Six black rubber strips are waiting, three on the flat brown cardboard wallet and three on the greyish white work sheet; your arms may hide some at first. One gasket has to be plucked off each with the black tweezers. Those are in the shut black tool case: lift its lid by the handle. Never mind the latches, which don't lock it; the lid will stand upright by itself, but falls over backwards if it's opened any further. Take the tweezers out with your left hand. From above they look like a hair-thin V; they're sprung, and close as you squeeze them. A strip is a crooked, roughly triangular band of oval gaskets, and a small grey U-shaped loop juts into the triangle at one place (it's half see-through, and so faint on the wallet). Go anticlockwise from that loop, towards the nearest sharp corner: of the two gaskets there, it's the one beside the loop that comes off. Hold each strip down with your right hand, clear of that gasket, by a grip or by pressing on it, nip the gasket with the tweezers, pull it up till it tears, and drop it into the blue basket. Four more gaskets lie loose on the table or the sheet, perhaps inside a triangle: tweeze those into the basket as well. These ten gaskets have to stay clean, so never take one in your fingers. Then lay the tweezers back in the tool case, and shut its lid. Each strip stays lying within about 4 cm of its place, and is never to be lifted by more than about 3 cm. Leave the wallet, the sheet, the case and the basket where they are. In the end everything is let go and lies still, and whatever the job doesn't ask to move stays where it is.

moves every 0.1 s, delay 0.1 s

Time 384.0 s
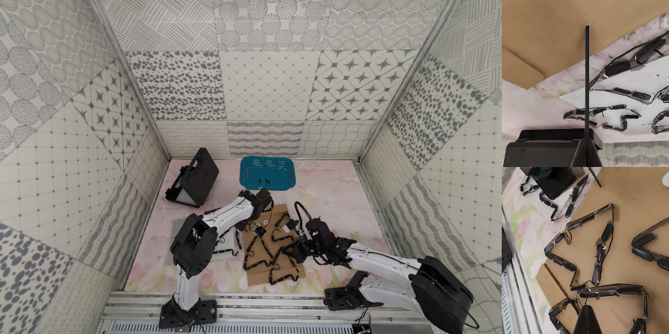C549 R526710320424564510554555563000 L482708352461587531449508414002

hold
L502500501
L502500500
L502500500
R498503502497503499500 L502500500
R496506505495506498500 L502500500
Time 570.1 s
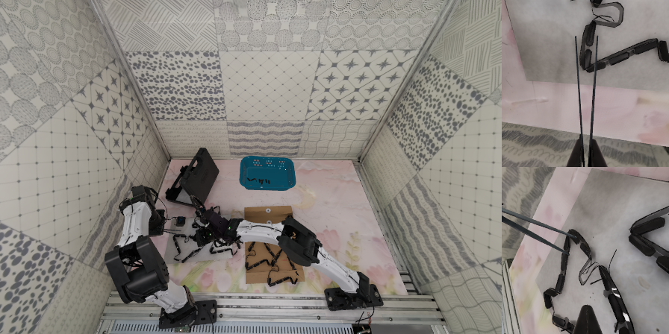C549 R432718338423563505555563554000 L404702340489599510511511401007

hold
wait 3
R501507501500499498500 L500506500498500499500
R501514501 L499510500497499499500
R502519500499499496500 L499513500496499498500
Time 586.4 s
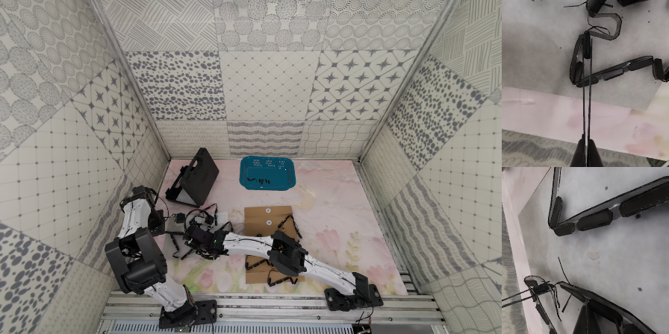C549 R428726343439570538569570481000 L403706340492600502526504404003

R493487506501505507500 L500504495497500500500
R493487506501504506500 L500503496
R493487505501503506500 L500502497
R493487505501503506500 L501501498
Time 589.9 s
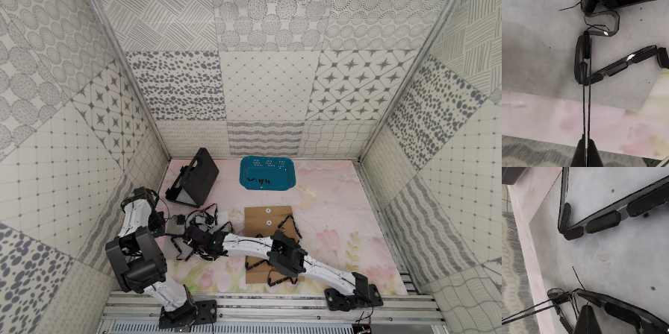C549 R427724344438567541564574478000 L403707339492600499526501403003

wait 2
R500503500
R500508500
R500512501499500499500
R500516500
R499518500
R499520500
R499520500
R499520499
R499520499
R499520499
R499520499
R499520499
R499519499
R500517498
R502514498
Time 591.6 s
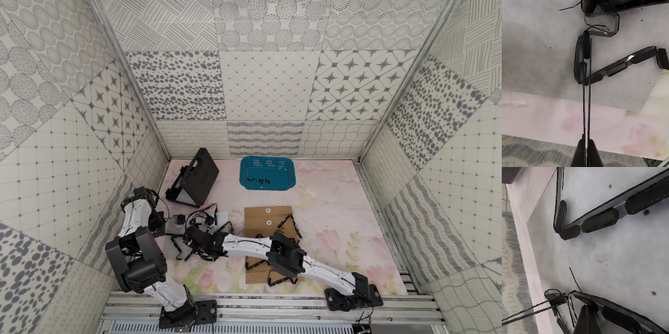C549 R425726344437565541563575479000 L403707339492600500526502404003

R503513498499499497500
R504513498499499496500
R504512498499499496500
R504512498499500496500
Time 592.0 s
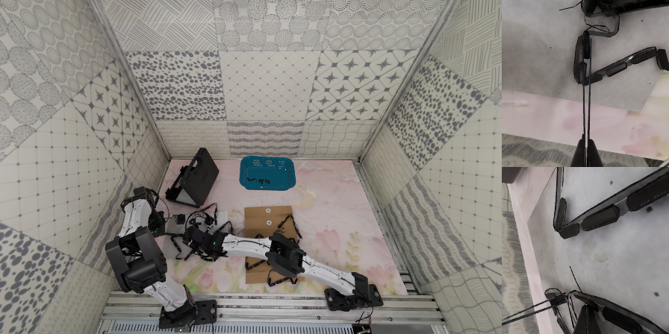C549 R425726344436565541563575479000 L403707340492600500526502404003

R505512498499500496500
R505511498499500496500 L501500498
R506511498499500496500 L501500498
R505511498499500496500 L501500498
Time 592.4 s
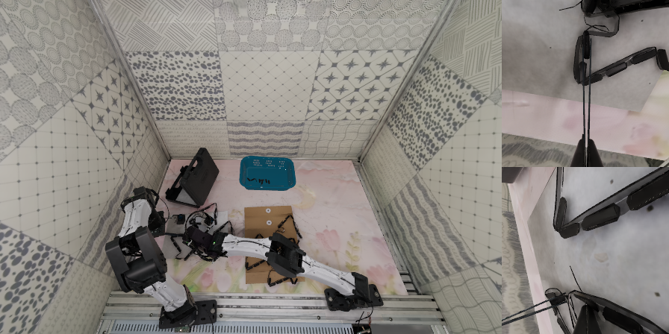C549 R425726344436565541562575479000 L403707340492600500526502404003

R505511498499500496500 L501500498
R505510498499500496500 L501500498
R505510498499500496500
R505509499499500497500
R505509499499500497500
R505509499499500497500
R504509498
R504509498
R504509498
R504508499
R504508499
R504508499
R504508498
R504508498
R502492499500500500500
R500475501501500503500
R502470504
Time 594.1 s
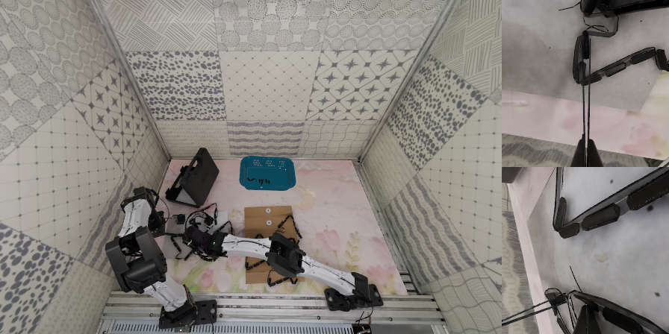C549 R425726344436565541563575479000 L403707339492600500526502404003

R504465507
R505475508500500501500
R506484510500500500500 L498500502
R504484511 L497500503
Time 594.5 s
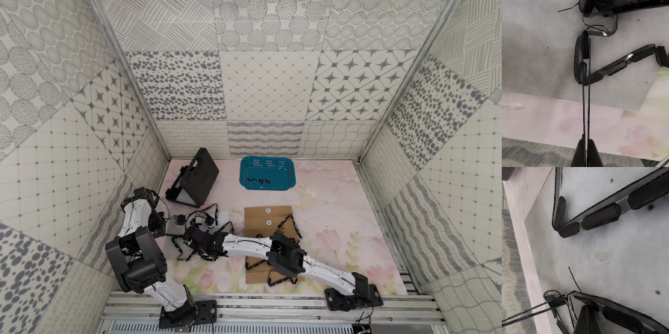C549 R426726343437567539565573479000 L404707338494600498526500404003

R504484511 L497500503
R504483511 L497500503
R504483511 L497500503
R504483511 L497500503
R504483511 L497500503
R504483511 L497500503
R504483511 L497500503
R504483511 L497500503
R504483511 L497500503
R504483511 L497500503
R504483511 L498500503
R504483511 L498500503
R504483511 L498500502
R504483511 L498500501
R504483511
R504483511
R504483511
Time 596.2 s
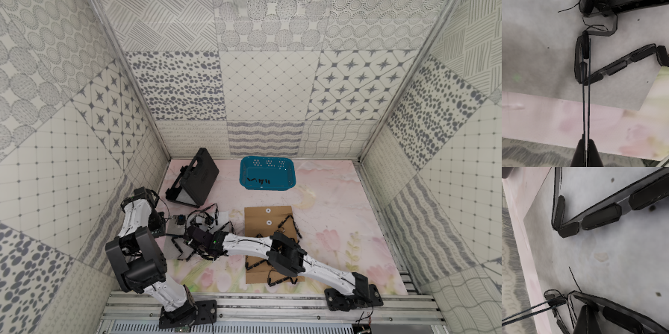C549 R426726343437567538565573479000 L404707339493600499526500403003

R500500500500500500500
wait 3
R498483502501500503500
R496467503502500505500
R496459503502500506500
R495451503502500508500
R498453505503501507500
R499455508503501507500
R500460510504502507500
R501466512504502506500
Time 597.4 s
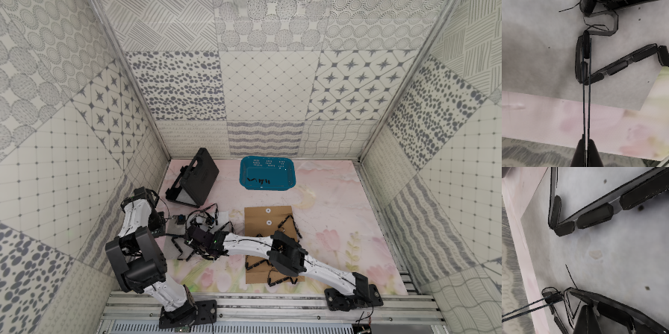C549 R428726343438569538566572479000 L404707339493600499526501403003

R500472512504502505500
R499477512503502504500
R499480512503502504500
R499483512503502503500
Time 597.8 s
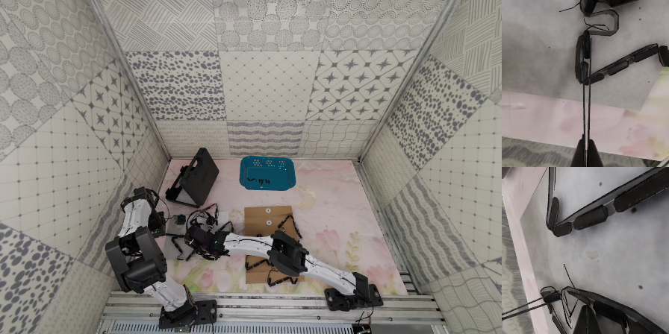C549 R428726343438568538566572479000 L404707339493600499526501403003

R499482511503502503500
R499482511503502503500
R499482512503502503500
R499482512503502503500
R499482511503502503500
R499482511503502504500
R499483510502502504500
R499483508502502504500
R498484506502502503500 L501500498
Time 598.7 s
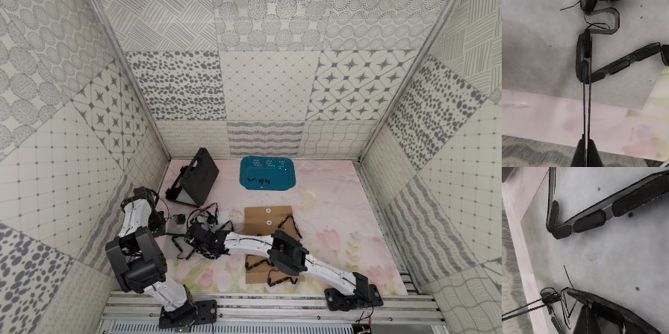C549 R429726344438568538566572479000 L403707340492600500526502403003

R498484504502501503500 L502500497
R498485504502501503500 L502500497
R498485504502501503500 L501500497
R497486503501501503500 L501500498
R496486501501501503500 L501500498
